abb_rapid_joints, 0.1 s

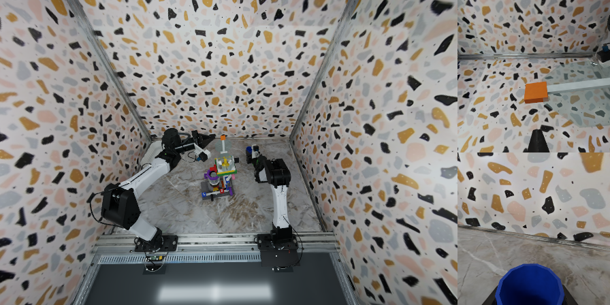R joints 6 137 61 72 -11 1, 563 -218 69, 96 28 -6, 28 -96 -2, 49. L joints -21 93 74 19 48 89, 389 21 374, 35 -93 2, 0 -2 -100, 0. Camera -138 -48 898, 64 -2 -77, -1 -100 1
T_ROB_R: MoveAbsJ [6.0,137.3,61.5,71.7,-10.7,0.9], vmax, fine, tool0;
T_ROB_R: g_MoveTo 49.1;
T_ROB_L: MoveAbsJ [-20.9,93.2,74.4,19.0,47.8,89.1], vmax, fine, tool0;
T_ROB_L: g_MoveTo 0.0;

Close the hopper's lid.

T_ROB_R: MoveAbsJ [6.4,139.9,62.9,74.7,-8.9,0.7], vmax, fine, tool0;
T_ROB_R: g_MoveTo 8.0;
T_ROB_L: MoveAbsJ [-20.9,93.2,74.4,18.9,47.7,89.1], vmax, fine, tool0;
